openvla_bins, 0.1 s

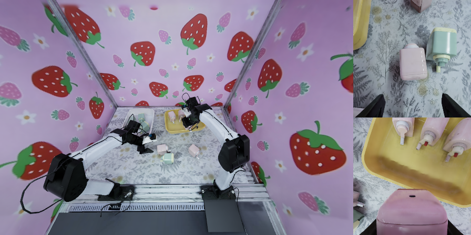R 82 40 762, -19 31 93, 89 -35 30, 56. L -171 196 720, 64 45 63, 10 76 -64, 76. Camera 801, 0 -64 -77

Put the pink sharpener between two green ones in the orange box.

129 118 139 129 120 121 42 128 128 128 128 128 128 218
